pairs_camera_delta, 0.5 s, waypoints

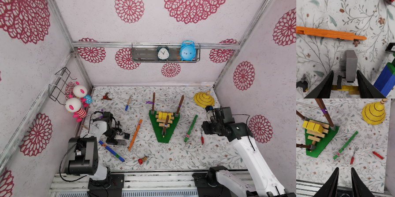R 336 163 773, -8 14 99, 99 -12 10, 29. L -196 281 887, 28 61 74, -18 79 -58, 55. Camera 909, 2 -62 -79

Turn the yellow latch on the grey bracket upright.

R: grip=+1 | L: position x=+4 y=+7 z=+5 rotation rx=-0.1 ry=+0.0 rz=+0.0 grip=+1
